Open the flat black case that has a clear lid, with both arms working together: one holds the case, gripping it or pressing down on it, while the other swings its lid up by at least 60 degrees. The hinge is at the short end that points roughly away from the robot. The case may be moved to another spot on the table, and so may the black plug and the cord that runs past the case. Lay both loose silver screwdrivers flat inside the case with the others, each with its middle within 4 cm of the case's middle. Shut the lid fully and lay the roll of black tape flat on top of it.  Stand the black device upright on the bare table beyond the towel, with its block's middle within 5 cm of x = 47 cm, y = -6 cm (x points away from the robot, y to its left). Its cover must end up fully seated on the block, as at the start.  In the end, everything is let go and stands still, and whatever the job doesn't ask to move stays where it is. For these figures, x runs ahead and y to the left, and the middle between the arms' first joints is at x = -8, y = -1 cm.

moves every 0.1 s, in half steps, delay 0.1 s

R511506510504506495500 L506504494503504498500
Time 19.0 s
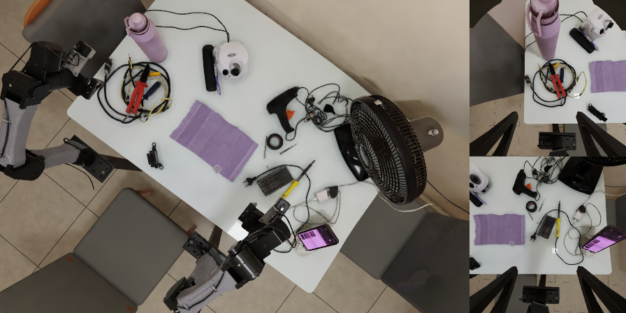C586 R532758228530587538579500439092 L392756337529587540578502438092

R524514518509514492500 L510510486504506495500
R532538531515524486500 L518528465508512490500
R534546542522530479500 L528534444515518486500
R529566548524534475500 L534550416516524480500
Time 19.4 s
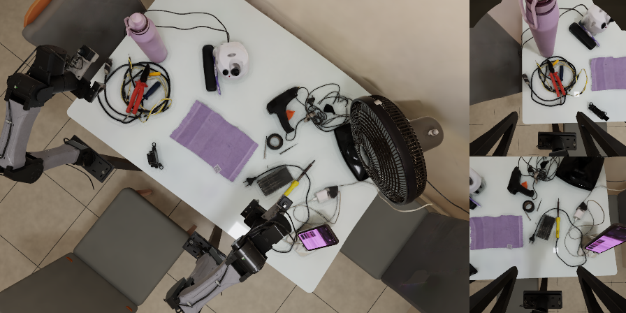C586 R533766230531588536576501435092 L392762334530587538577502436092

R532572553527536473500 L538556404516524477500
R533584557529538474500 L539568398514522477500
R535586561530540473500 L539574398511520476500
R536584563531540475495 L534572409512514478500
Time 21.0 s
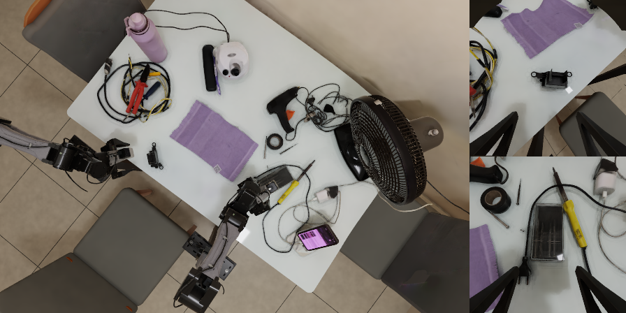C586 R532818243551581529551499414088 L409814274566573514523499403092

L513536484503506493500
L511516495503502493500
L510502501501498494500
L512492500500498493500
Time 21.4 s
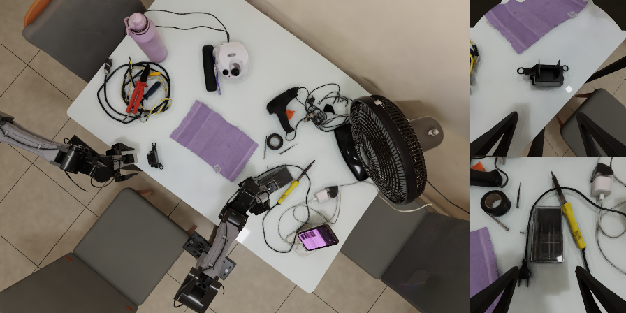C586 R533818243553580529550498413088 L410821272567573512517500402092

L510490501500498493500
L508492502500498493500
L508492502501498494500
L507494503
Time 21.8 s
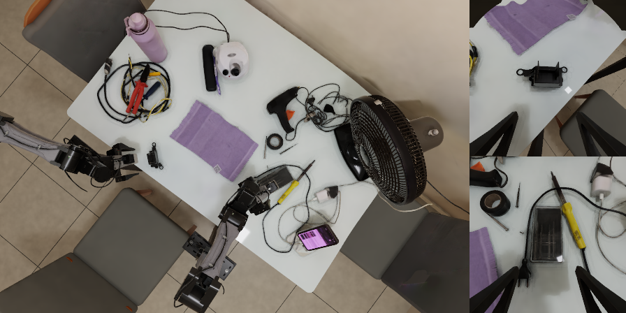C586 R533818243553580528550498413088 L410820271569572511517499402092

L504496502
hold
hold
hold
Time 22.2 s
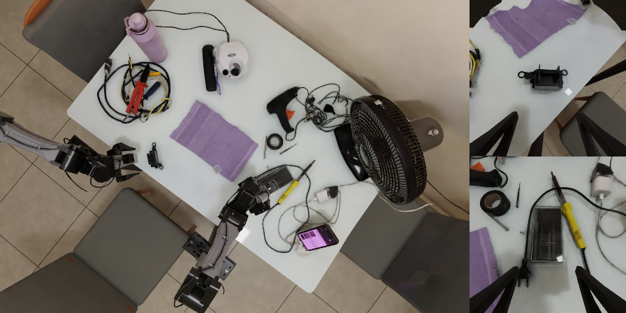C586 R533818243553580528550498413088 L411819272570571512518499402092

hold
hold
R503510501492496513495
R504518502483492525495
R527516511476492540492
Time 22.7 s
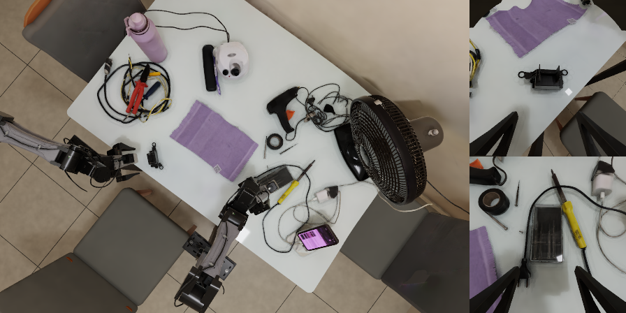C586 R533820243551582527550497414085 L411820272570571512518499402092

R549504521472494549492
R565496527473496551492
R560496523472496552492
R548498514472496549492
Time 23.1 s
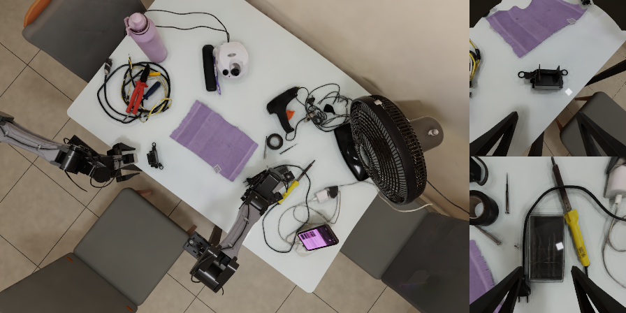C586 R544821250535592517549497413073 L411820272570571512518499402092

R540496510472496549492
R532498505473496546492
R530496502475498545492
R532504505482498535492
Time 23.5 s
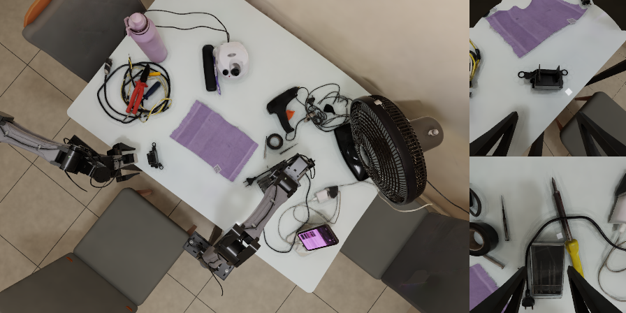C586 R557820258520598508549497413062 L411820272570571512518499402092

R538510511489498527492
R534524509495498518492
R533534510500498512492
R513542498499498510492
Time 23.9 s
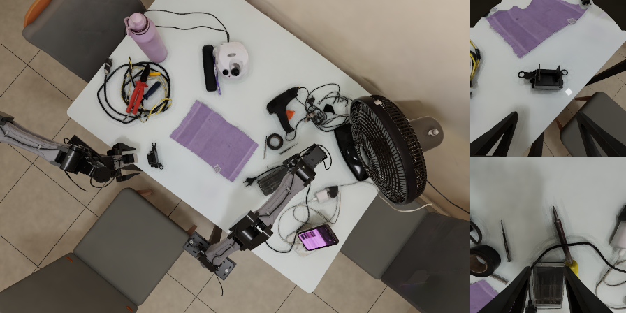C586 R566823263514599504549497413050 L411820272570571512518499402092

R507540496501498509492
R502532492501498509492
R496532486498498511494
R491528482498498511500
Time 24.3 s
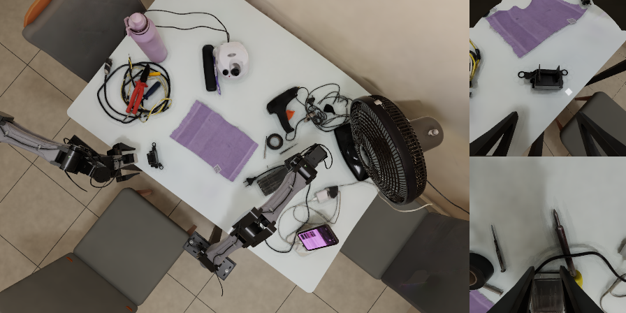C586 R567827263512599504549497413039 L411820272570571512518499402092

R489524483498498508500
R478518476500496507500
R470508472503494505500
R459494462505490504500
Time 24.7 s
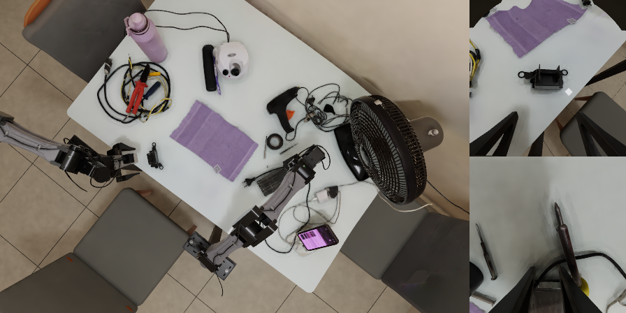C586 R566832263512599503549497413037 L411820272570571512518499402092

R500500500500500500500
R500500500500500500500
R512504511
R498504497
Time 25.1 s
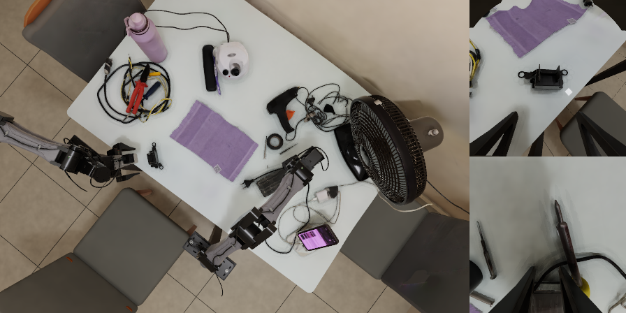C586 R566832263514599505550498413037 L411820272570571512518499402092

R497500495
R496500493
R493492493496500505540
R489484490494500506540
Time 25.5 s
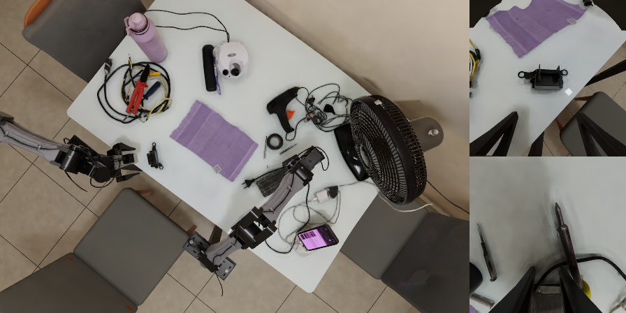C586 R566832263514599506550498413047 L411820272570571512518499402092

R485466488493500507530
R479450483490500511510
R486430490497502502505
R492420495504502495500
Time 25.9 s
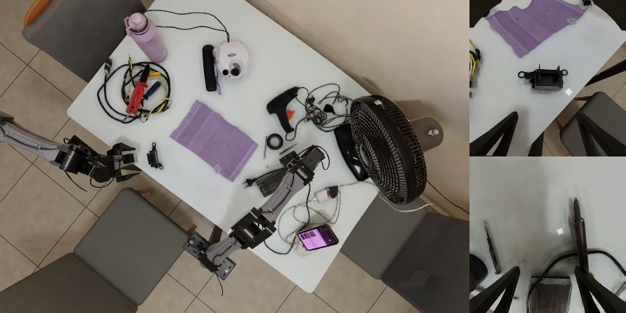C586 R566829263513599504550497413085 L411820272570571512518499402092

R484418494511504483500
R480404494520504472500
R462406482525504465495
R456416481528504463495
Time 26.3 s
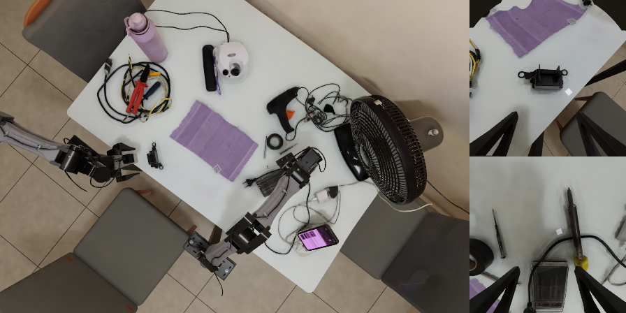C586 R561823260516599505549496413085 L411820272570571512518499402092

R448434474529506460492
R445444474530506459492
R439452468531508456492
R437452465534510454492
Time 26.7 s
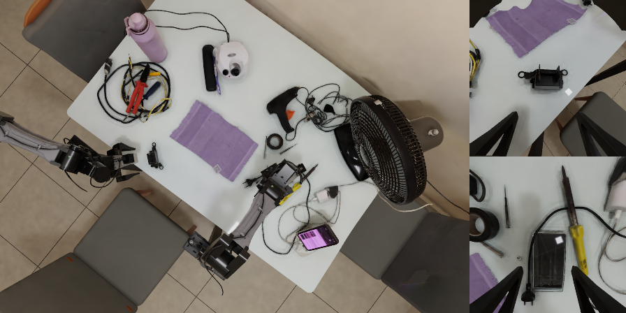C586 R548819252531594513549496413074 L411820272570571512518499402092

R435454463533510455492
R433458463530508459492
R446468473524504470492
R454478477517500482492
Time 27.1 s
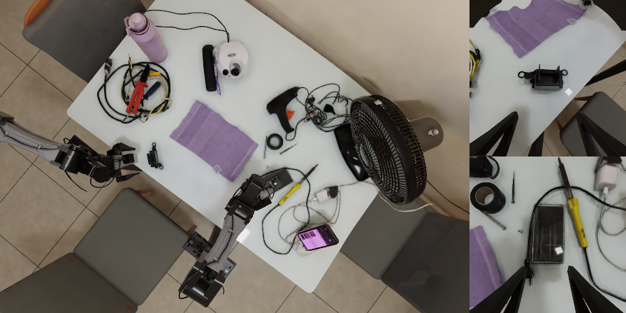C586 R532817243546586521549496413062 L411820272570571512518499402092

R483480492511502488492
R498480497509502492492
R508480502509504492492
R508480502510504493492
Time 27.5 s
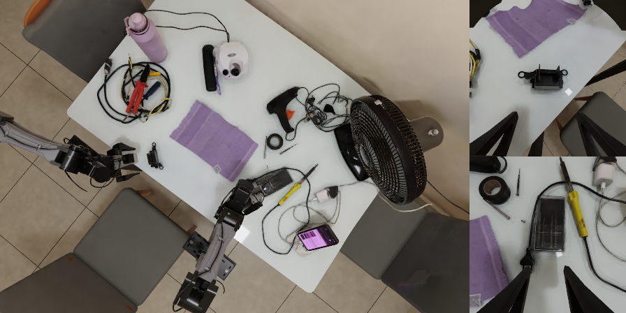C586 R527817241549584524550496414051 L411820272570571512518499402092

R508480502508504495492
R507480503508502495494
R507482503507502496500
R506488501505502497500
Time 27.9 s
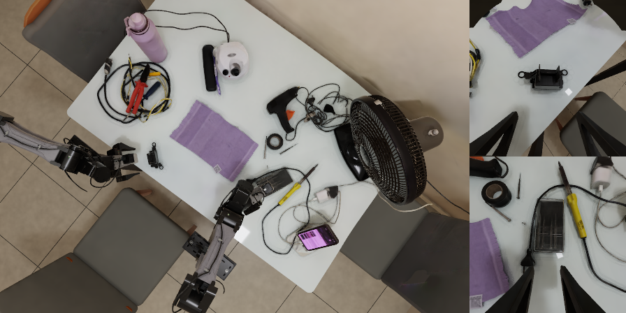C586 R528816241550583526549497413041 L411820272570571512518499402092

R503496501
R502500499
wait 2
R508504509508502495500
R518508520516504487500
